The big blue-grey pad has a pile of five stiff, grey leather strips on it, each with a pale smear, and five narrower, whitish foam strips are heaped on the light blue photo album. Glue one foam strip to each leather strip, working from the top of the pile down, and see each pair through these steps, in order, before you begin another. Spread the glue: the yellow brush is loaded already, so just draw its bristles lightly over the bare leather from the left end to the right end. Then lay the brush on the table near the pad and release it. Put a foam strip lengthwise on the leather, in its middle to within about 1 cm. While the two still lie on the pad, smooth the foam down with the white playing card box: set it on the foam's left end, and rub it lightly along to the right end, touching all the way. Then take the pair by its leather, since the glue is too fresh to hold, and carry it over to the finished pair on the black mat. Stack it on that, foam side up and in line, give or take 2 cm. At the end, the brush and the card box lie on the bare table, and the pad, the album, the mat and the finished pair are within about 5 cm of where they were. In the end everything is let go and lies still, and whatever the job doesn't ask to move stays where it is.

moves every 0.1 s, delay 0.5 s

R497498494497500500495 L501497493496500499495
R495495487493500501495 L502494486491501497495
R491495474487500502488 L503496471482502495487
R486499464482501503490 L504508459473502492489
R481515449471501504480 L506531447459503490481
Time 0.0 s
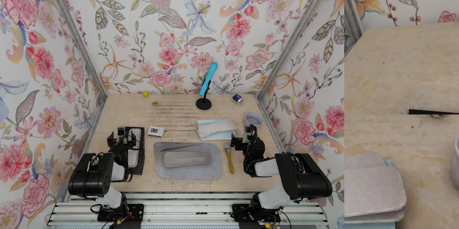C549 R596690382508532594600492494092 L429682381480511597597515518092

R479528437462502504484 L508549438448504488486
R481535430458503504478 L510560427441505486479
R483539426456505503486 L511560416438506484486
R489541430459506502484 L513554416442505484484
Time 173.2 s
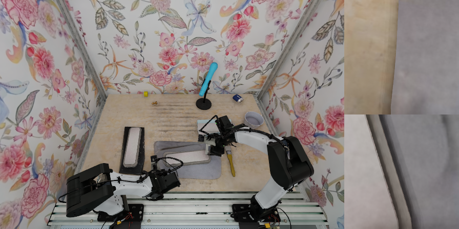C549 R549703365463592514517492598064 L478710334491572568598495518038

L492505495497501504500
L492505496497501504500
L492505496497501505500
L492505495497501504500
L492505495497501504500
L492505495497501504500
L492505495497501505500
R498492499499502501490 L492505495497501504500
R497485499500503501490 L492505495497501504500
R495466500500507503490 L492498496497501504500
R493448501501510504490 L492491495497501505500
R511442499503515508490 L494476498497501504500
R529442498505519511490 L499461502498501503500
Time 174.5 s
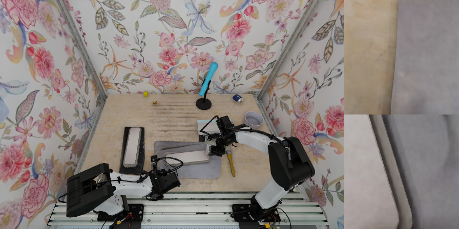C549 R550703365463592514517491598064 L478710334491572568598495518038

R549462492504520512490 L508458508494514500518
R560484486501520512490 L514460513490527498518
R559498482500517513490 L515468513485538499528
R554498484502514513490 L520473512482547501519
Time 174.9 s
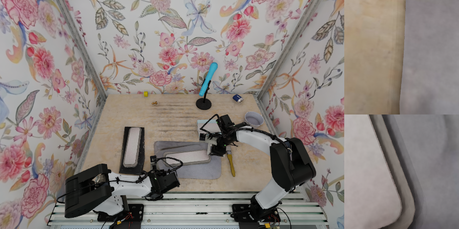C549 R551697364466593515526494596064 L475710332488574566598501518038

R550492489506511513490 L527475511484548500523
R548488493508509513490 L529475512487547497513
R540488494509506511490 L527477511492538496512
R532488495509504510490 L524479511496530495505
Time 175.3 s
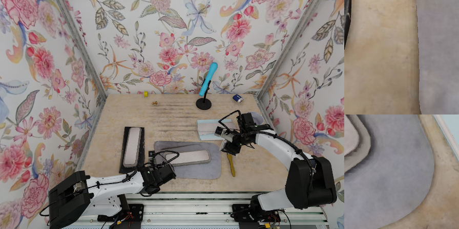C549 R574692361466590526553496585064 L471701333493583556600505504063

R516490497508500509490 L522479512501520494500
R507491499507498508490 L519479514505513494500
R497490501506496507490 L517479516508507493500
R493488503506496506490 L516479519509504493500
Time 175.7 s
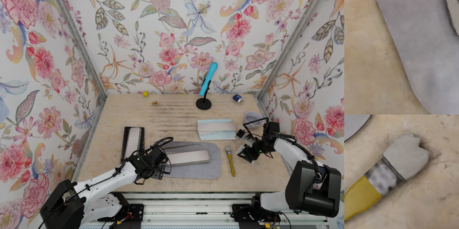C549 R596694357466588534571500571064 L472699334507594534594505466088

R490488504506496505490 L515479520510502493500
R490487504506496505490 L514479521510501493500
R491488504506497504490 L513481519510501494500
R491488504506497504490 L510485515508500495500
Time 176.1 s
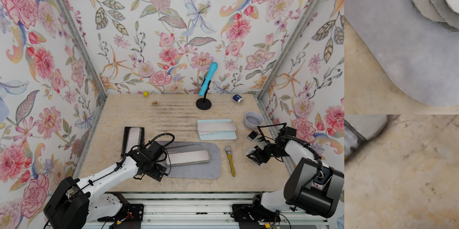C549 R603695355464586537574502567064 L474699332512596525588502452090

R492489504505497504490 L506490510506500497500
R494490504504498503490 L503495505503500498500
R496492503503499501490 L501498502
R499493503
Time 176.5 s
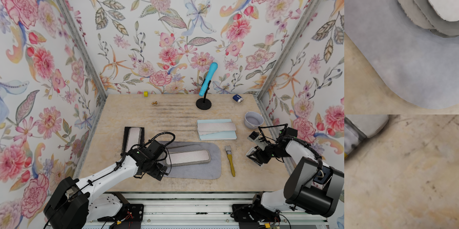C549 R603694355463585537573502568064 L476696334515595528587501450090

R501495503
R502498502
R502499502
R502499502
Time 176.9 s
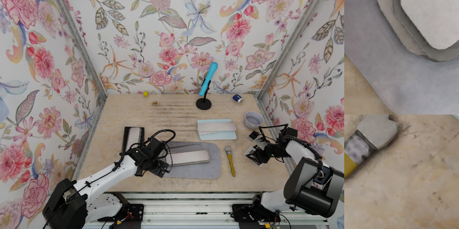C549 R601693355459583539572503570064 L478694337519593532586500450090

R502500501
hold
hold
hold
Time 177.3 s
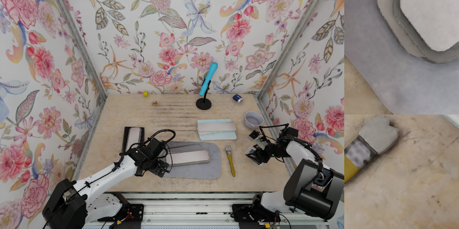C549 R601692356459582540572501570064 L478694337519593532586500450090

hold
R500507500 L506502502499504502500
R500513500 L513502505497509504500
R501525499 L527503511495518507500
R500536498 L538504514493525510500
R499541497 L550506515491535513500
R500539499 L555508514489541515500
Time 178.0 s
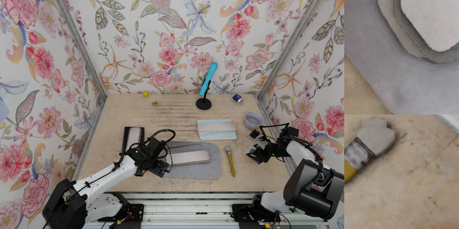C549 R601691356459582541572501570064 L478694337519593532586500449090

R502530502 L556510513488544516500
R503523503 L554511510486545517500
R503515502 L544512504486542517500
R501510500 L535512500486538517500
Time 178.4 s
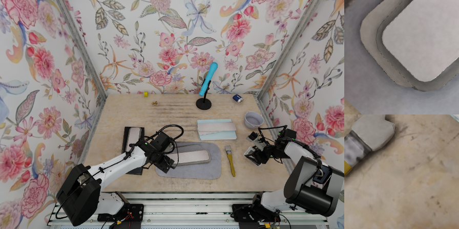C549 R601699355459582539572503570064 L488693344516595526575505434090

R500509498 L519512492487530515500
R499508496 L509511488488523513500
R498509495 L498511484490514511500
R498509494 L494511483491508508500
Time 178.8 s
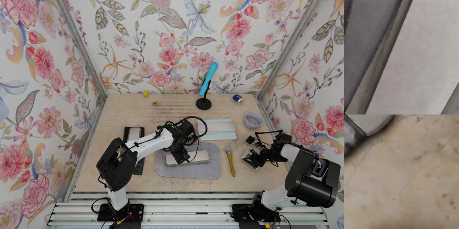C549 R601705356459582540572502570064 L509694355512598514541508409090

R498508495498500501519 L493511484492505507500
R500504497499500500519 L494511486493503505500
R500502499500500500514 L496511488494502505500
L497511489494501504500
